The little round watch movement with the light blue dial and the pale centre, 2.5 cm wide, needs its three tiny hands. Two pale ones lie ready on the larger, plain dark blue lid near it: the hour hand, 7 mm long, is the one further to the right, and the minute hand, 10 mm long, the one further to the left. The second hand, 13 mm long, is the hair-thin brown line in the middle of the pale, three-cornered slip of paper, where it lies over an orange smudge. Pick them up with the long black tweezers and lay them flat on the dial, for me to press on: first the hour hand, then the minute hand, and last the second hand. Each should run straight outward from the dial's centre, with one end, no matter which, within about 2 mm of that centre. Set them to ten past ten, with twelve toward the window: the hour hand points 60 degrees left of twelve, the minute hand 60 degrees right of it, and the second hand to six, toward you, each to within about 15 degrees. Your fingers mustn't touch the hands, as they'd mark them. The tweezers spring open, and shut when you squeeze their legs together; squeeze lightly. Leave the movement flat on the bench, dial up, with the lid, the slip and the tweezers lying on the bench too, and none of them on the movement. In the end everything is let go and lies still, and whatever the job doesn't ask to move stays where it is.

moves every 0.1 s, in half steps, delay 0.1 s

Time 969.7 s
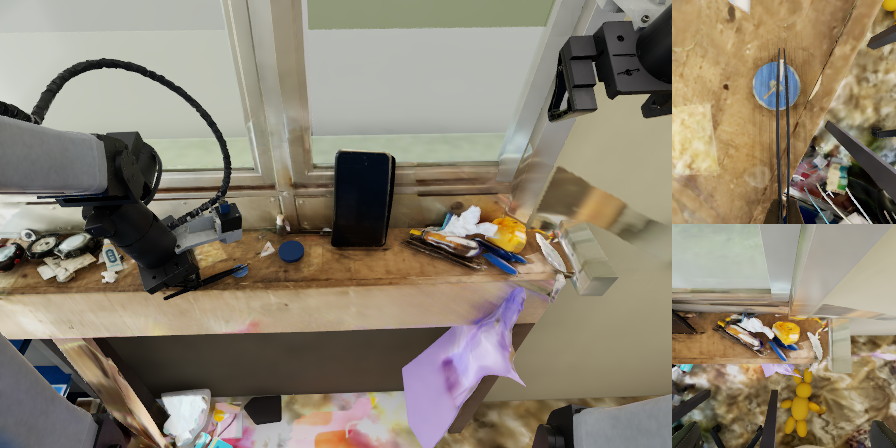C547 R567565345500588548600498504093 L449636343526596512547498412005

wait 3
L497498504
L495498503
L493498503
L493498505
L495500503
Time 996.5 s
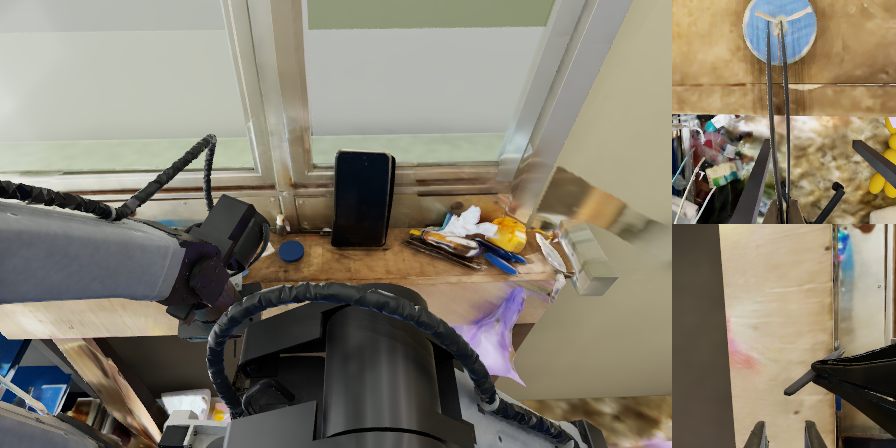C547 R469646316464525590503404527022 L463644329499596529600500506006

R506478491 L503472505
R502484492 L504468509
R503484496 L506468511
R501484496 L518472512503492496500
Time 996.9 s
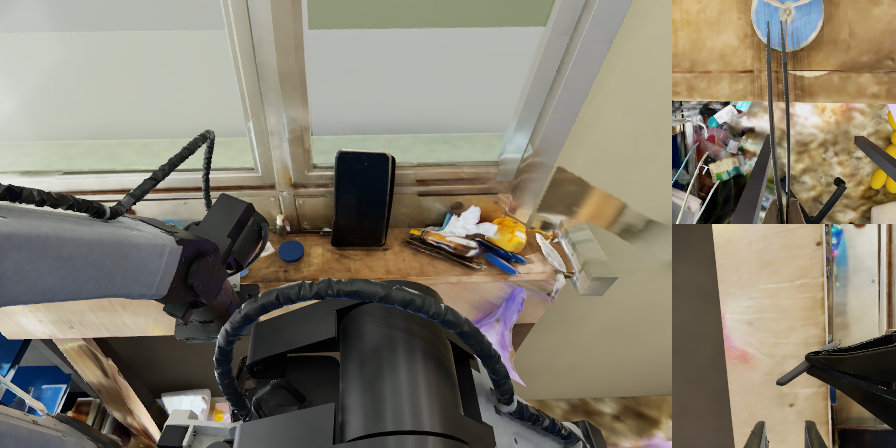C547 R469645315465524590504404527022 L463643328498596527600501506006

R501482496 L530474514501486496500
R499484496 L551474519497472493500
R500488498 L561478519493460493500
R502494500 L566480518491450494500
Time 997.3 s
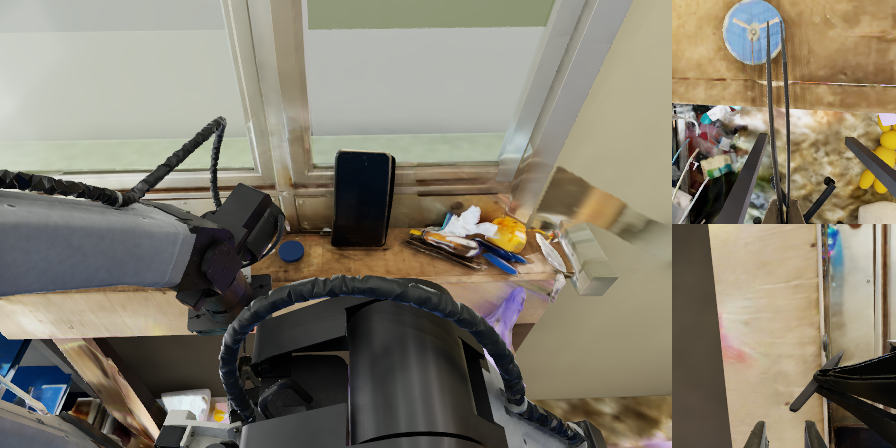C547 R469643315465524591504404527022 L469640330499597526599498511006

L564480517491444494500
L560480516489440494500
L556482516489438496500
L556482518487440495500
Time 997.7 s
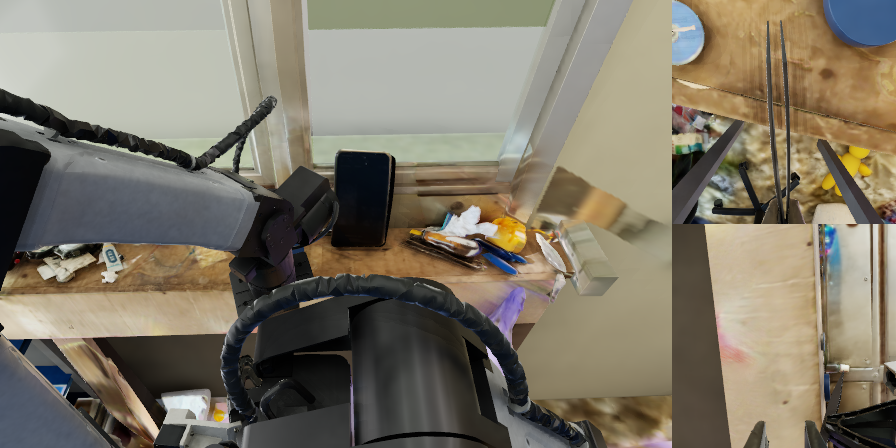C547 R469643315466524591505404527022 L481638333498598521594495534006

L556484516487440495500
L556484516485442495500
L557486512483442492500
L556488514483444492500
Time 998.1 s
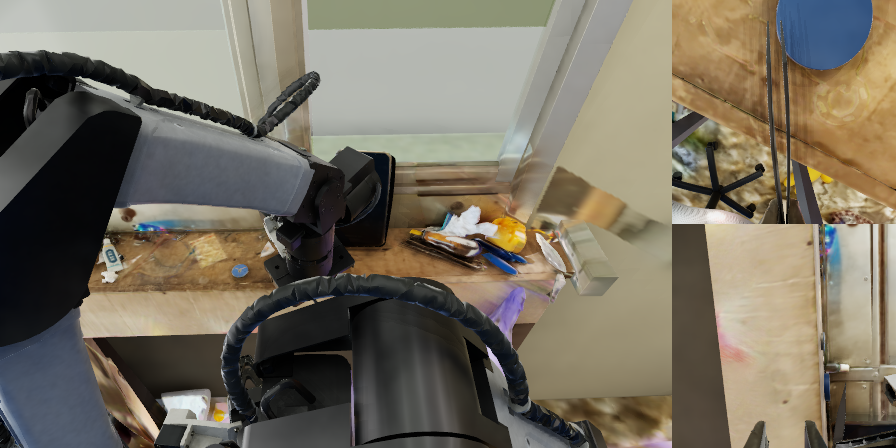C547 R470643315466524591504404527022 L492636339496599516581494558006

L555488511481444494500
L552490513481444494500
L551490512479444494500
L545492511479446494500
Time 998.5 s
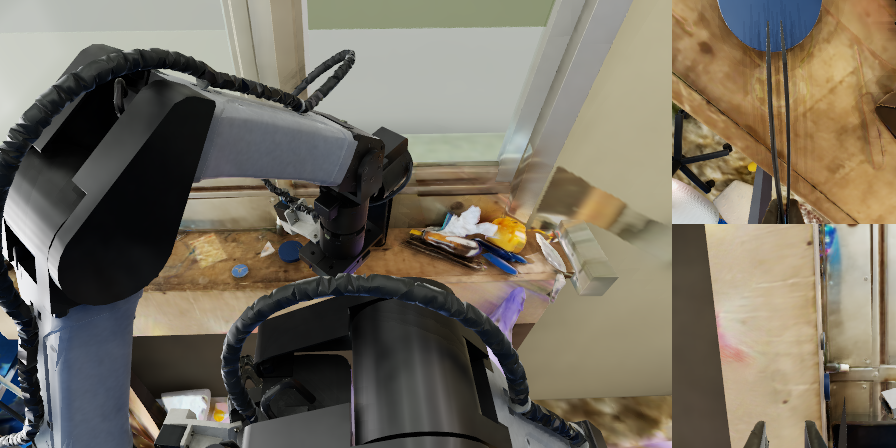C547 R470643315466524591504404527022 L502635344498599510563494577006

L539494508480452496500
L528496502482460498500
L519498498482466500500
L513500495484470501500
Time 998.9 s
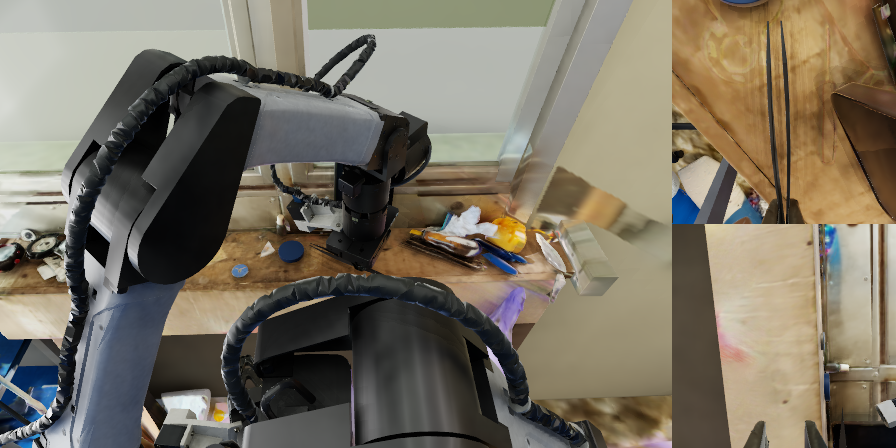C547 R470643315466524591504404527022 L510635349501600505545496589006

L508500491485478501500
L502504488487486502500
L497510485489492502500
L497508487491494502500
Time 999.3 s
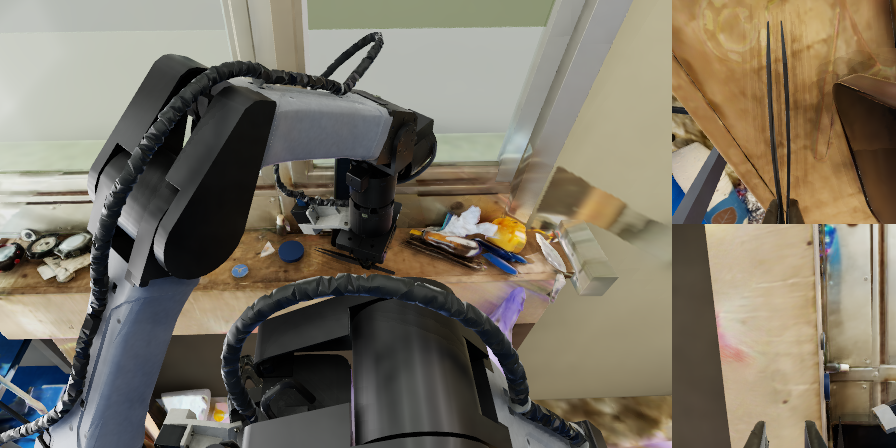C547 R470643315466524591504404527022 L512635350501600501536498593006

L496512489493496503500
L496516489493496503500
L496520489493498503500
L494522489493498503500
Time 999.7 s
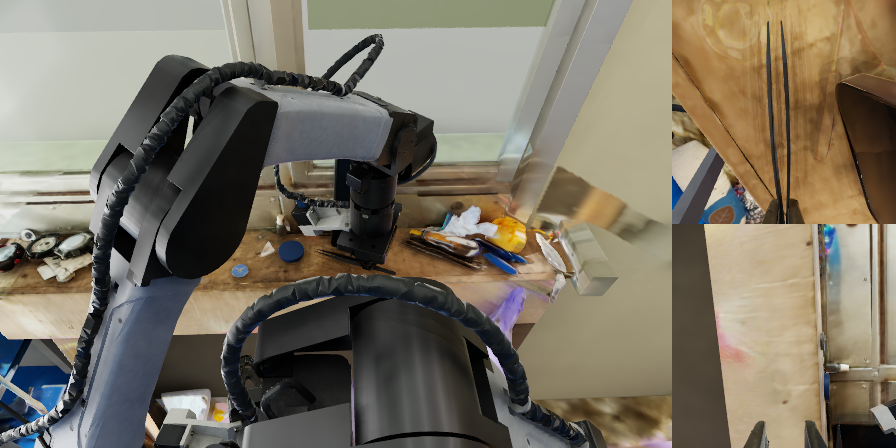C547 R470643315466523591505404527022 L512636350502600501535498594006

L495518487493498503500
L494514489493498503500
L494510489493498503500
L494508489493498503500
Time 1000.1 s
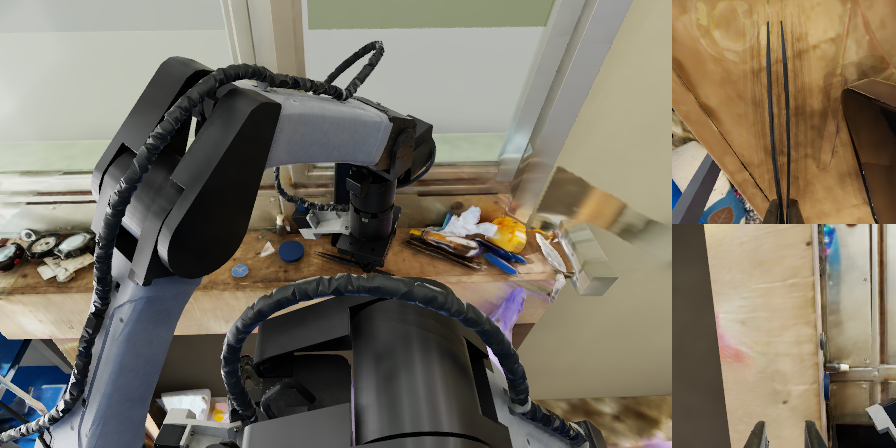C547 R470642315466523591505404527022 L512637350502600501535498594006

L495510487491498504500
L495510487491498504500
L494508489493498503500
L496500491
L497494495
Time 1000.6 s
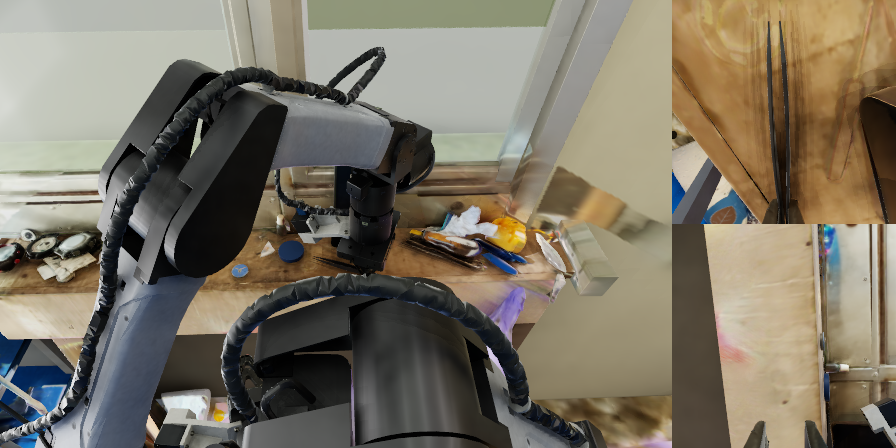C547 R470642315466523591505404527022 L512639349501600499534501594006

L497496495
L498496498
L500496500
L500496500
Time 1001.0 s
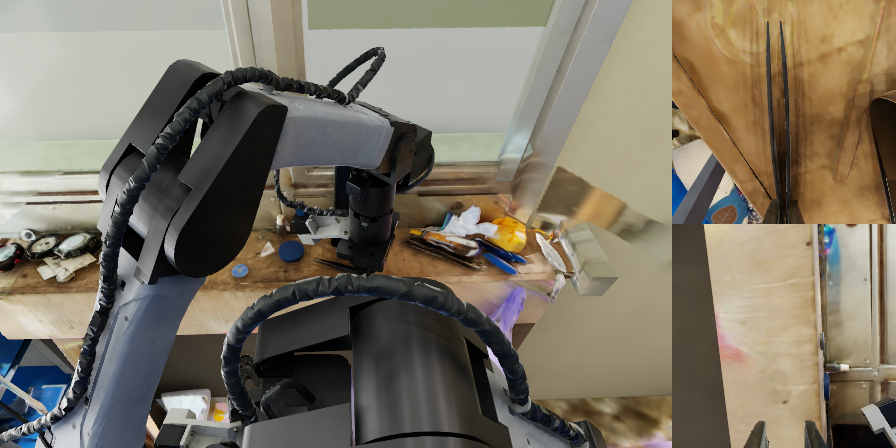C547 R470642315466523591505404527022 L512639348500600498534502594006

L500496500
L500496500
L500496502
L500496502
L500496500
L500496500
L500496500
L500496502
L502496502
L502496502
L502496500
L502496502
L502496502500500500513
L502496502500500500513
L502496502500500500508
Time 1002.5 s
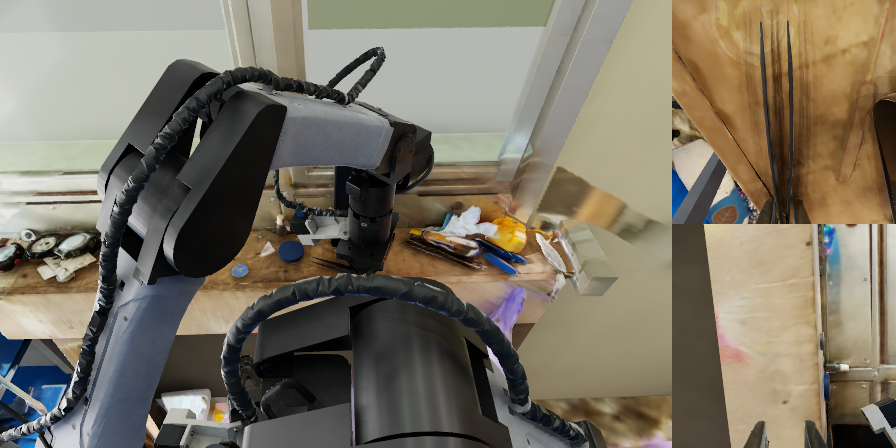C547 R470642315466523591505404527022 L511639348500600498534502594015

L502496502
L502496502
L504496503
L504488503
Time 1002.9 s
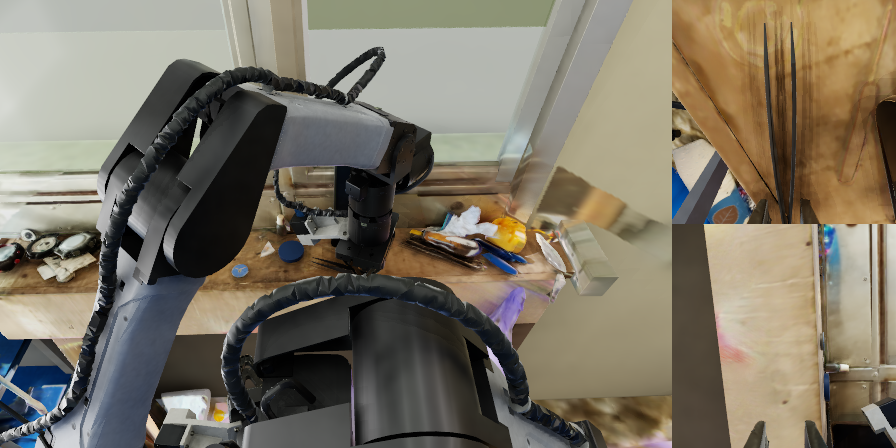C547 R470642315466523591505404527022 L511639348500600497534503594019

L504478503
L500458498
L499438494
L493418482
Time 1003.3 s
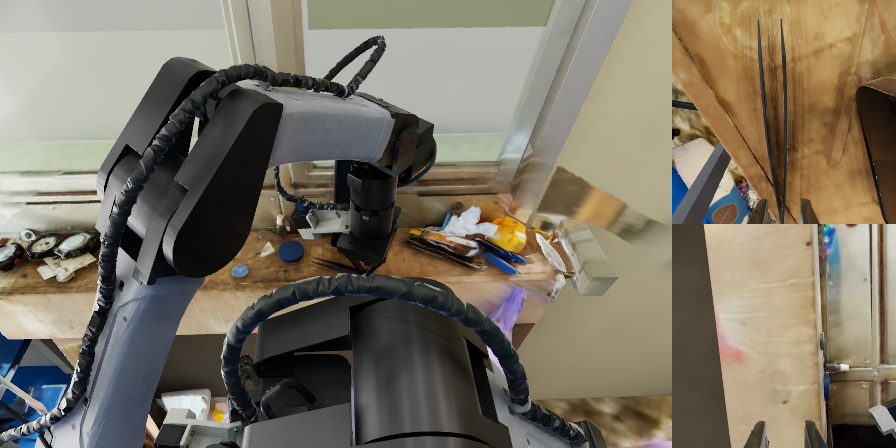C547 R470642315466523591505404527022 L512635348500600498534502594019

L489408473
L483422464
L481440461
L484472470495500505500
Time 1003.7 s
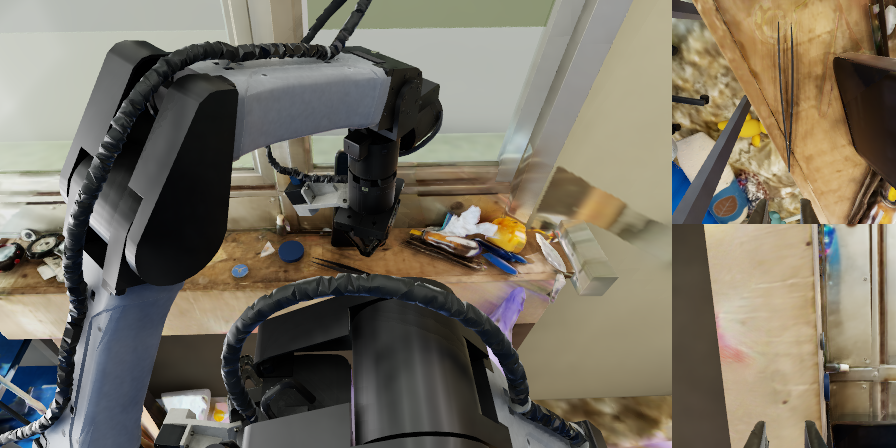C547 R470642315466523591505404527022 L511621346502600500534499594019

L490492482495500505500
L496504491
L499506494
L501506496
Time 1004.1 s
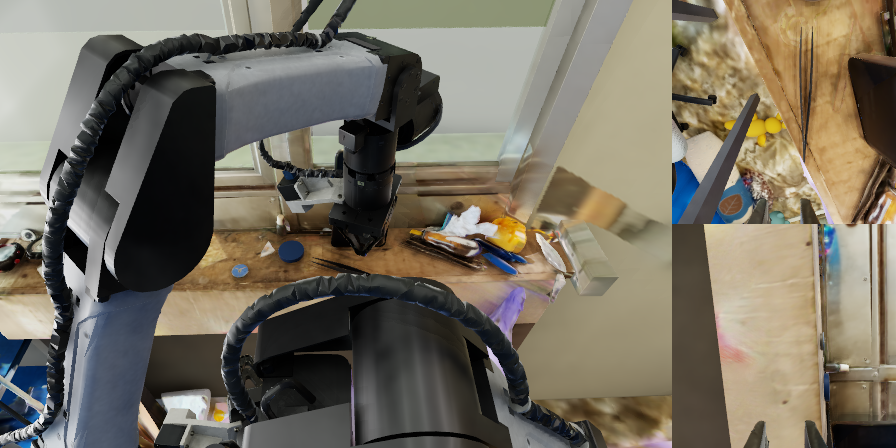C547 R470642315466523591505404527022 L510618344501600498534501594019

L502506498
L502506498
L500506498
L500506500
L500506500
L500506500
L500504500
L500504500
L500504500
L500504502
L500504500
L500504502
L500504502
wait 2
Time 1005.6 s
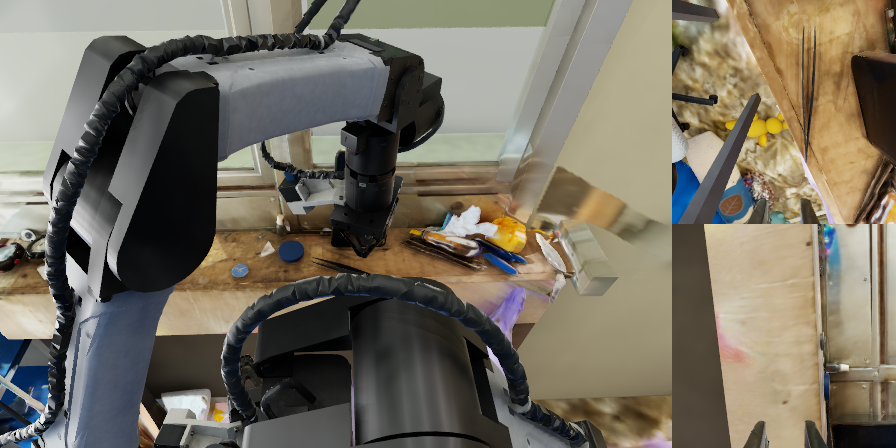C547 R470642315466523591505404527022 L510618343500600498534502594019

hold
hold
hold
hold
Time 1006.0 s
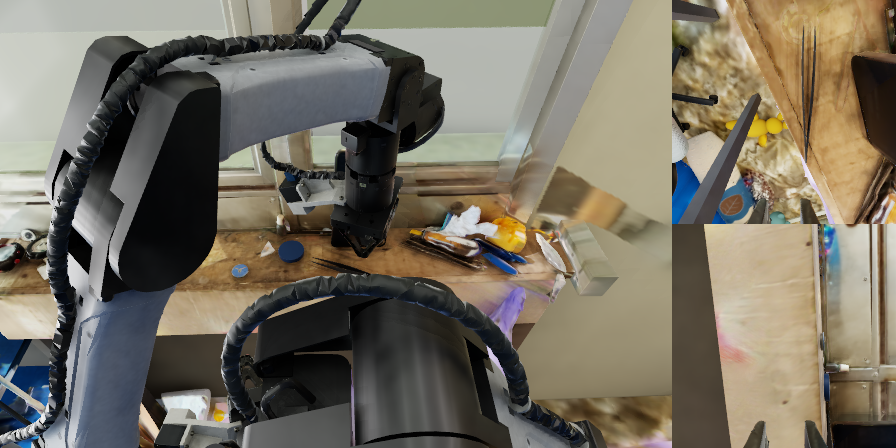C547 R470642315466523591505404527022 L510618343500600498534502594019

hold
hold
hold
hold
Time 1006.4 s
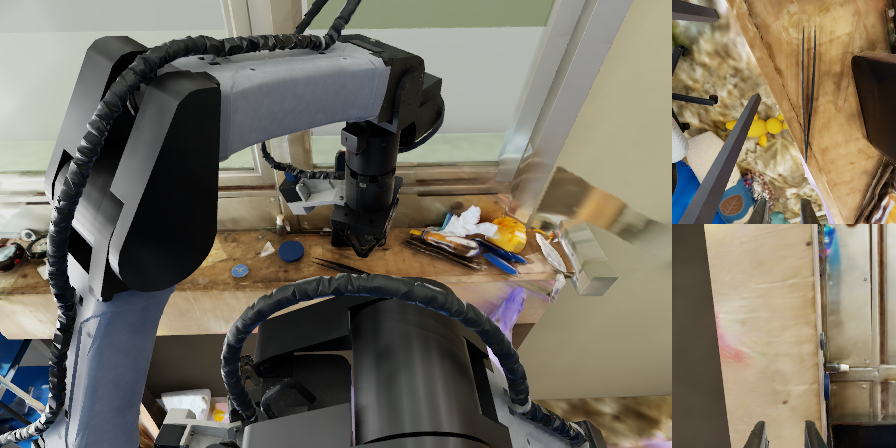C547 R470642315466523591505404527022 L510618343500600498534502594019

hold
hold
hold
hold
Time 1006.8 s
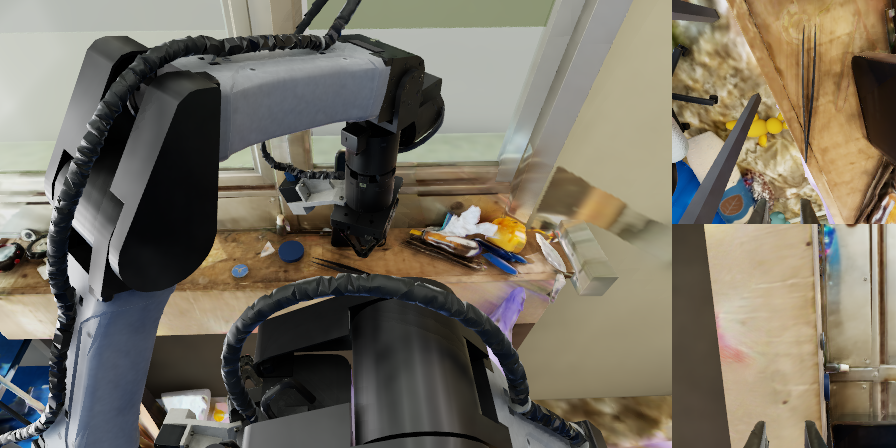C547 R470642315466523591505404527022 L510618343500600498534502594019

done
